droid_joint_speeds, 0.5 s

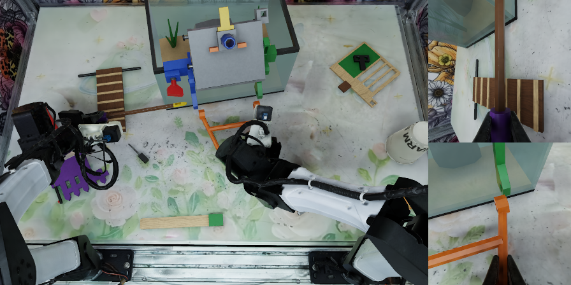R joints 53 94 44 -4 43 46, 306 -81 72, 81 -5 -59, -10 -99 -6, 10. L joints 15 81 31 4 34 94, 344 301 74, 71 -38 -59, -68 -13 -73, 20. Camera -1 3 844, 34 2 -94, 1 -100 -2

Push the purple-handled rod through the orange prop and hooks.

[-0.05, 0.04, -0.01, 0.11, -0.02, -0.08, 1.00, 0.00, 0.00, 0.00, 0.00, 0.00, 0.00, 1.00]
